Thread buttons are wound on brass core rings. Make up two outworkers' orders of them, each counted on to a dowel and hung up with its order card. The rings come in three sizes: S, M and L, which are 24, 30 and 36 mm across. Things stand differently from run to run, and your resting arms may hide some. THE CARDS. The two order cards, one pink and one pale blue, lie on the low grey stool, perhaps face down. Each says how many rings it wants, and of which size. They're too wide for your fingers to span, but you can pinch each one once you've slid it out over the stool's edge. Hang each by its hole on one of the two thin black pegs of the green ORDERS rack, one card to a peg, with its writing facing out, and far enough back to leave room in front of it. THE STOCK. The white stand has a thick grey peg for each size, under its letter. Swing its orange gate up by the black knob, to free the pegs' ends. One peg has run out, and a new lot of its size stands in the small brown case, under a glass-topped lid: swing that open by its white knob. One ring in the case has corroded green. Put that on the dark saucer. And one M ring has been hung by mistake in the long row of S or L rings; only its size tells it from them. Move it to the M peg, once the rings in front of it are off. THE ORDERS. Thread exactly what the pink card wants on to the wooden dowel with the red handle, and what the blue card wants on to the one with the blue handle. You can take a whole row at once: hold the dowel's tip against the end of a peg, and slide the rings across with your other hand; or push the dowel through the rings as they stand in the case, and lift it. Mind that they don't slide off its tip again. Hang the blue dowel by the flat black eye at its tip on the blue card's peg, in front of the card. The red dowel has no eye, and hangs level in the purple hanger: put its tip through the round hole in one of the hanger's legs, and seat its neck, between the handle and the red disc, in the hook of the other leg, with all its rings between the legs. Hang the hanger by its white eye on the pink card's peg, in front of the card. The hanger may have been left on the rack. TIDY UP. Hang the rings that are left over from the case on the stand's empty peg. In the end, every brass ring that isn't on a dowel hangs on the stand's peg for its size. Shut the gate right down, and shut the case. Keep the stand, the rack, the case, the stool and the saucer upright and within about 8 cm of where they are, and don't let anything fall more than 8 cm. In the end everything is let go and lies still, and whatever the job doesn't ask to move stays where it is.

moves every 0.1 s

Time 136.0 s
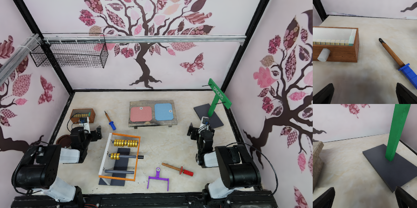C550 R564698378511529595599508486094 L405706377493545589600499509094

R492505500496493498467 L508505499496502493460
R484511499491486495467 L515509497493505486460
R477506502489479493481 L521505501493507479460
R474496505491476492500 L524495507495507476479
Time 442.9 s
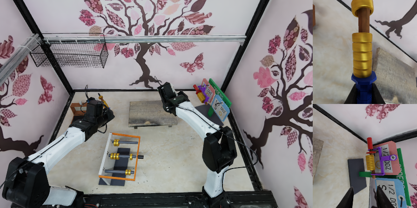C550 R538663399549551570567426508036 L439675382514560579582448526020

R467480474497499530500 L537461498523530496490
R466478475498499530500 L537461497524530496490
R466477475498499530500 L538461496524530496490
R465478476498499530500 L538461495525530496490
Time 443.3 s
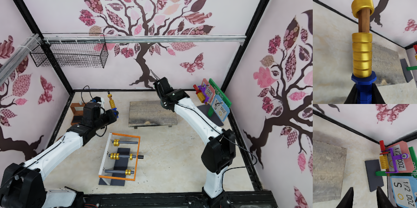C550 R527657394531564571585448510036 L448672379536552577583444499020

R465478476498498530500 L537460495525529495490
R464476477498498530500 L537461493526529495490
R464476477498498530500 L537461492526529495490
R463473477499497531500 L537461491527530495490
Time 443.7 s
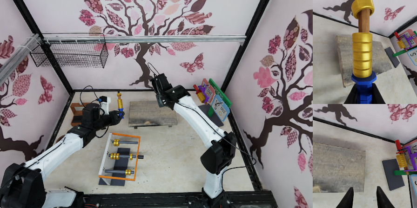C550 R516652390512571570596473511036 L457668376557543570577442472020

R462472478499497531500 L538462490527530494490
R462470477499497532500 L539466490526531495490
R461465477500497532500 L539473490524531495490
R463464477501497532500 L539477490523530496490
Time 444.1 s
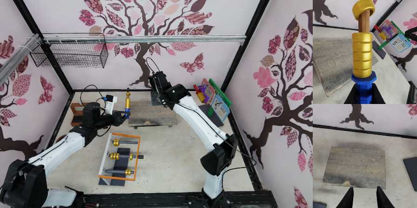C550 R505647386491573568599500513036 L466665373575533557565444448020

R466465478501497529500 L537474491523527495490
R472467483502497525500 L532469493524523494490
R476469487503498522500 L531467495524520494490
R480471489504498519500 L528468498523517494490
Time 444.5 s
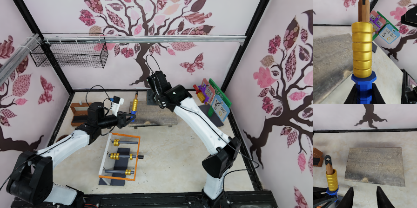C550 R497644382476571566597520514036 L473667371585528545553446434020

R482472490504498517500 L526472499522515494490
R485473490505498515500 L523474499520513494490
R488476491504498513500 L520475499519512494490
R489479491504498511500 L518474500518511494490
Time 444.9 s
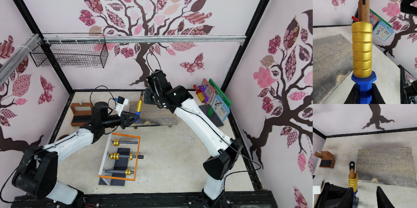C550 R493640380468567567594530514036 L478667370589525538545448428020

R490482491503497510500 L517474500518510494490
R491484492503497509500 L516474500518509495490
R494485492503498507500 L514476500517508495490
R496486492503498506500 L512477501515507495490
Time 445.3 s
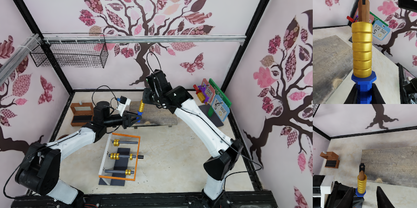C550 R491639380465566566593535514036 L481667370591523534542450424020

R497486493504498505500 L510478501515506495490
R498486493504498504500 L509478501514505496490
R498486494504498504500 L508477501514505496490
R498486494504498504500 L508477501514505496490
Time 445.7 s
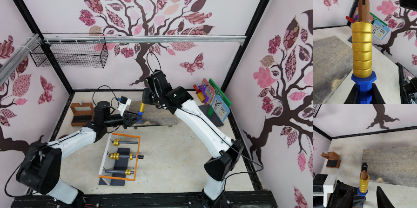C550 R491638379464565567592536515036 L481667370591523534541450423020

R499487495503498504500 L508477501514504496490
R499491497502499502500 L507478501513504496490
R499497500 L507480501512504496490
R499502501 L505482502511503496490
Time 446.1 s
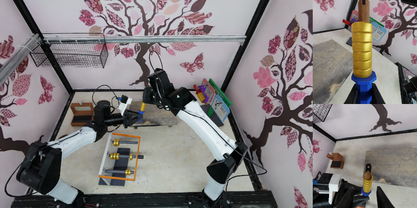C550 R491635377461562568591538517036 L482664370593520532538454419020

R499502501 L503487502508501497490
R499503501 L501491501505500498490
R499502501 L500495501503500499490
R499502501 L500498501
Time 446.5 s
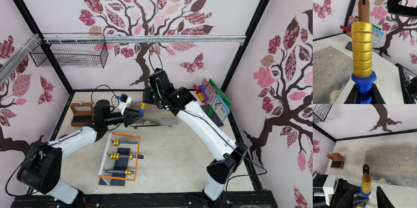C550 R491635377461562568591538517036 L483661370593516532536459416020

R499502501
R499502501
R500502502
R500502502
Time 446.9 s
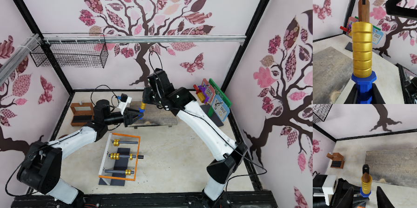C550 R490635377461562568591538517036 L483661370593515532536459416020

R500502502
hold
hold
hold
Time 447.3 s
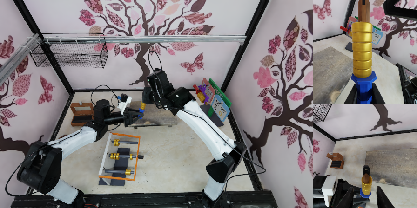C550 R490635378461562568591538517036 L483661370593515532536459416020

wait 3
R498504507501500501500
R496507512502501501500
R495507513
R493511513
R494512513
